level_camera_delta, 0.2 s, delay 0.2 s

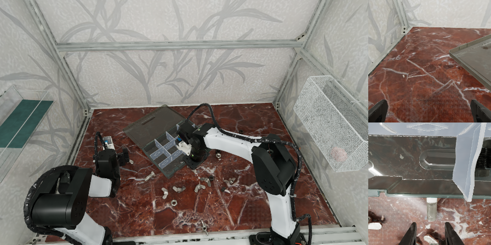R 38 761 431, -10 99 9, 72 1 70, 31. L -330 735 489, -32 35 88, 95 7 31, 93. Camera 816, 0 74 67, 100 0 0

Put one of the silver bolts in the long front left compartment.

R498521505500500500499 L500500500
